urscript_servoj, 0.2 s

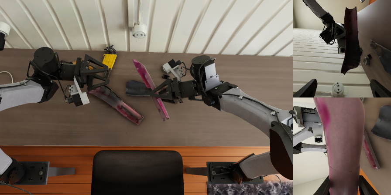R joints 29 95 51 2 -60 49, 260 -87 141, -9 94 -34, 5 -33 -94, 41. L joints -25 109 49 55 68 89, 317 87 172, -5 -100 -4, -10 5 -99, 87. Camera 18 -13 865, 31 -6 -95, 0 -100 6
servoj([0.5034, 1.6665, 0.8834, 0.0418, -1.0386, 0.8628]) # right
rq_move(141) # right
servoj([-0.4325, 1.9023, 0.8622, 0.9631, 1.1798, 1.5492]) # left
rq_move(14) # left

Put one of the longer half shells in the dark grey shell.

servoj([0.6171, 1.8387, 0.8617, 0.7351, -1.0434, 1.4731]) # right
rq_move(255) # right
servoj([-0.4261, 1.8990, 0.8597, 1.0619, 1.2489, 1.5406]) # left
rq_move(12) # left
